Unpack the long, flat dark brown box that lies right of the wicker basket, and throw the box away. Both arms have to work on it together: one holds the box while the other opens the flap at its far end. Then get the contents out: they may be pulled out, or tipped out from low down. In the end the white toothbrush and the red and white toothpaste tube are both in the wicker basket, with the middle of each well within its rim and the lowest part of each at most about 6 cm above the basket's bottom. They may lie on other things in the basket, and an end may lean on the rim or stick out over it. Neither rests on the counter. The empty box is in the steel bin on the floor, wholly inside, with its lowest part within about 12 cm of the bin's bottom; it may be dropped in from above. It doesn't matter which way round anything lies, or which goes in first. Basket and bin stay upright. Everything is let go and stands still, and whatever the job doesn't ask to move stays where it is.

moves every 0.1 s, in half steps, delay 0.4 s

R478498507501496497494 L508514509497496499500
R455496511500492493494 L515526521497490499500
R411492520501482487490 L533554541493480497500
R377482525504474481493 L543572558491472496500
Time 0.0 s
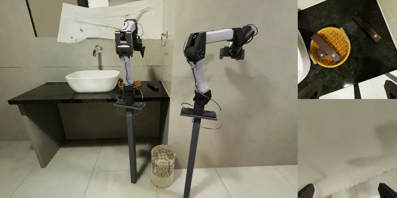C523 R636531502523552582595506470092 L481535554513589543596500471092

R358476523508470476490 L548586569492464495500
R358482518508468476494 L547586575495458496500
R365492511510466478491 L546586573500456496500
R373496509510466478493 L546584573503454493500
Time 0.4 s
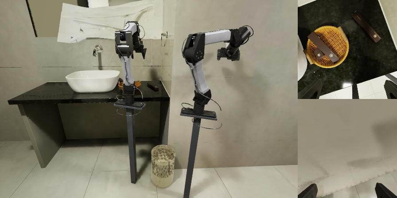C523 R628533505518553583597504476082 L485540556512591540596499473092

R382498500512466478490 L547588567504454495500
R387496497515464479493 L548590565504454495500
R400494492518464479491 L550590561504456495500
R405494491518464479494 L552592557504456495500
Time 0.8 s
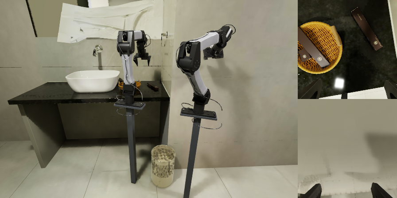C523 R603531508505548587600493498070 L493556565507594535599497488092

R411494490519464478490 L555592550507456496500
R414494488522464479493 L559592546508456497500
R434492489522470482500 L554580537508460497500
R450488491523476483500 L548566531509464499500
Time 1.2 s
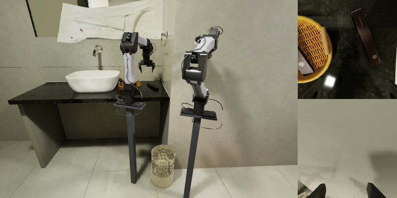C523 R582532507488543589596482522058 L501571573501594533600496507092

R468484499519484486500 L534546524509470499500
R476484499519488488500 L525534517507476500500
R491480501517496489500 L513520513506482501500
R498482501515500493500 L505512511506488501500
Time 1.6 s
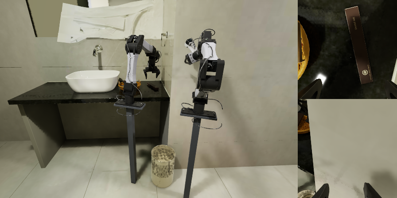C523 R566534504470540587587474543050 L511586579497594533597495523092

R504480502513502494500 L499504510504492502500
R504482502512502497500 L497504507502494503500
R503482501512500497500 L498504504501496506500
R503482501512500497500 L498504504501496506500
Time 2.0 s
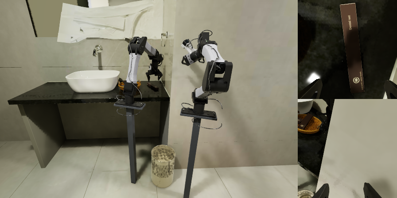C523 R562535503464538585582469548050 L515591581494594535594494532092

R501484502510500496500 L499504503
R501490502508502497500
R501496502 L501496502
L501494502
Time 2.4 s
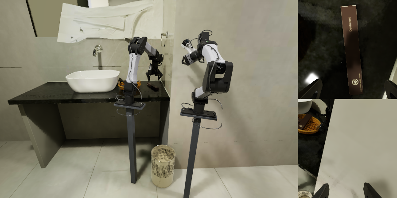C523 R562534503465537586582467547050 L515591582494593536594493534092

L501494502
L501496502
hold
hold
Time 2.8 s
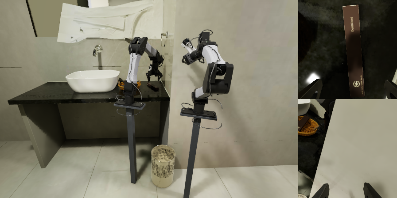C523 R562532503466534588581464545050 L514592582491593536593495535092

hold
hold
L498502497
hold
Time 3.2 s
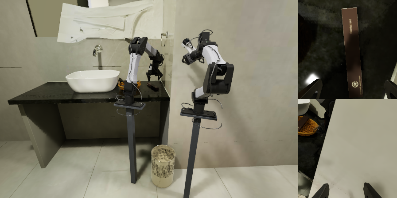C523 R562532503466533588581463545050 L515591582492593537593494535092

hold
L497518499
L496534500499500498500
L494554499
L493564500
L494566501
L498552504
L500542504504500495500
L499534503504500495500
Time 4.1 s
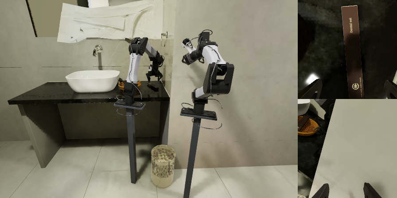C523 R562532504466533588581464545050 L515595582491593536593495535092

L497534502
L497534502
L497532499
L496532498
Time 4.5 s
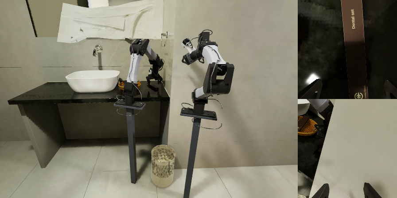C523 R562532504466533588582464545050 L515601582491593536593495535092

L493532497
L495528496
L495524496
L495520496
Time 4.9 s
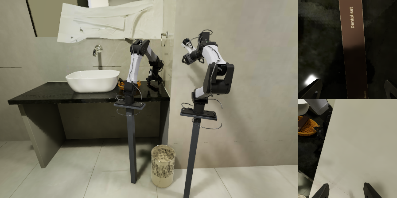C523 R562532504466533588582464545050 L515604583492593537593495535092

L492518495
L492518495
L493518493
L494514494
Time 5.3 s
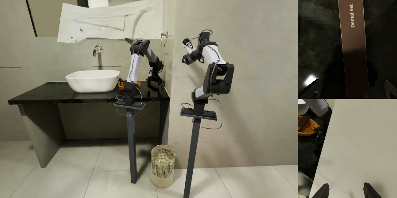C523 R562532504466533588582464545050 L515606583492593537593494535092

L497508499
L499504503
hold
hold
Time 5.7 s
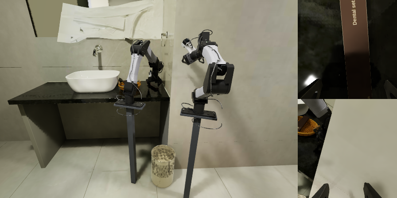C523 R562532504466533588582464545050 L514607582492593537593495535092

hold
hold
hold
hold
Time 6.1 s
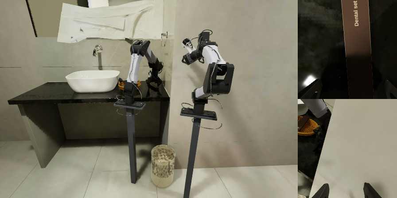C523 R562532504466533588582464545050 L514608583492593537593494536092

L499500498498502501460
L499500498498502501460
L499500498498502501460
L499498498500500500460
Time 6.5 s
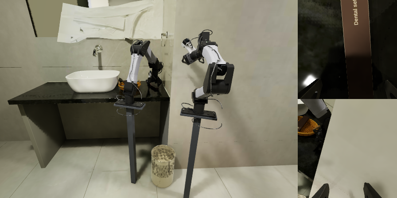C523 R562532504466533588582464545050 L514608582493593537593493535092

L497498499500500500460
L497500499500500500470
L497500499500500500470
L499498498500500500470
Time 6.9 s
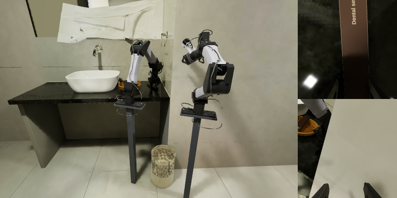C523 R562532504466533588582464545050 L514608582493593537594493535037

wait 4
L493478497498504501490
L488456496498508501490
L469424484494522501490
L455394474494534501490
R485502495501492497500 L447380465494544499490
R471502492502486496500 L446386458494552499490
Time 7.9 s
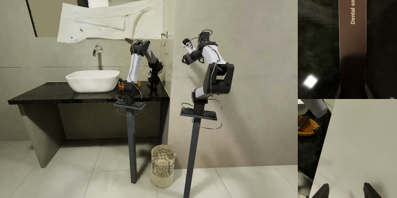C523 R562532504466533588582464545050 L514608582493593536594494534031

R445506487507474493500 L443414446493556500490
R432508486513466490500 L442436437491558501490
R425504493520464487500 L443446435492558498490
R428494502526468486500 L446444437495556496490
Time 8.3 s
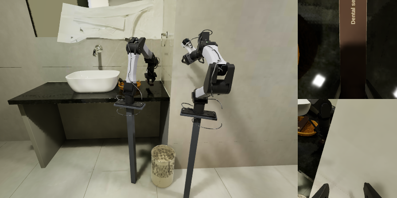C523 R561532503464533587580464547050 L506596579497594534597495522031

R424486514535470485500 L448444440499556494490
R422480523540472485500 L452448438501554494490
R418480539544478484500 L454456437503552493490
R414480551547482485500 L456460433505552492490
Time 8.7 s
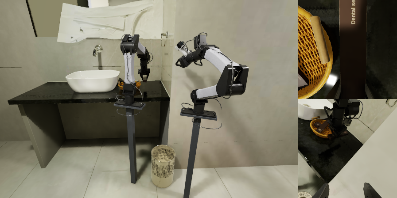C523 R548537499447534577566460563050 L494587571504596529600496499031

R415482560549486484500 L459464434506550491490
R419476563551490487500 L462464436508548490490
R425470566552494489500 L467466436510548489490
R425468566553496490500 L471468435513546490490
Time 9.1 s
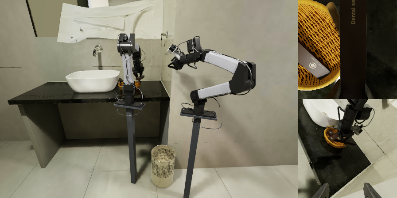C523 R534539499434529569548447569050 L482582562511596526598495479031

R429472571553498490500 L477470434513544490490
R431478574551498491500 L481472436514544489490
R436486578550500490500 L487472437514542489490
R437490580550502490500 L490476438515540490490
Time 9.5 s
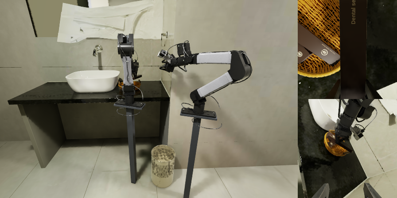C523 R520543506430526566535432564050 L472579553518595526592493462031

R439494583550502490500 L497474438515540490490
R441498587550504490500 L500474439515540490490
R446498591550504490500 L503474441515540490490
R447490597550504493500 L508476441515540490490
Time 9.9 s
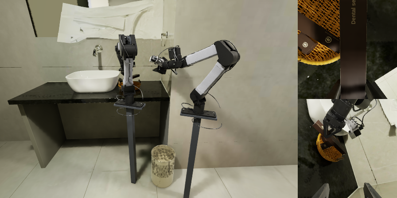C523 R508548517430523568526419553050 L463577543523593527586494449031

R450488602548504494500 L517476447513536490490
R452496603546504495500 L522474456513532490490
R461500595540506496500 L528476466510528489490
R465502583536506497500 L528476473510522489490
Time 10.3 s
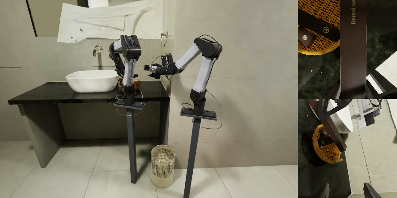C523 R499560527432522570514411543050 L458576535527592528578496437031

R468488565529504501500 L527476483508516490490
R471480556523504502500 L526478489507510489490
R484476543519504504500 L526478493505506490490
R493478530514504503500 L526478496505502490490
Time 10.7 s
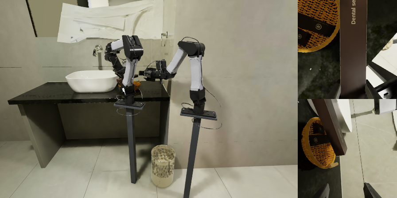C523 R490568540433518572508405530050 L456575528532591527569498428031

R500486523511504503500 L524478497504502491490
R500488523508504502500 L524478497504500491490
R500490523508504502500 L521480499505500492490
R500490523508504502500 L513484501504500495490
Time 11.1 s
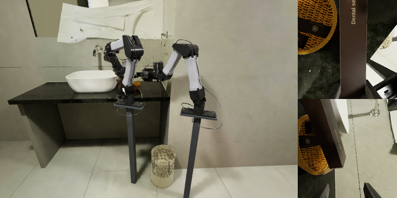C523 R486568545433513573507403523050 L456575527533590527565498424031

R503492520507504503500 L507488503
R503496512506504501500 L500492504
R503496505 L498494504
L498498504
